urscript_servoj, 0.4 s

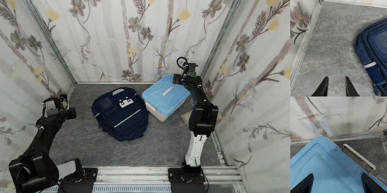R joints -3 117 108 -34 -6 5, 568 -317 218, 74 7 -67, -3 -99 -14, 81. L joints 19 69 48 -25 6 5, 327 401 162, 68 13 -72, 19 -98 1, 30. Camera -134 -64 880, 63 -1 -77, 0 -100 1
servoj([-0.0586, 2.0356, 1.8924, -0.5942, -0.1057, 0.0840]) # right
rq_move(40) # right
servoj([0.3354, 1.1999, 0.8345, -0.4369, 0.1074, 0.0918]) # left
rq_move(175) # left

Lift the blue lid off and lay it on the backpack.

servoj([0.1514, 1.8437, 1.7262, -0.6060, 0.3913, 0.4065]) # right
rq_move(95) # right
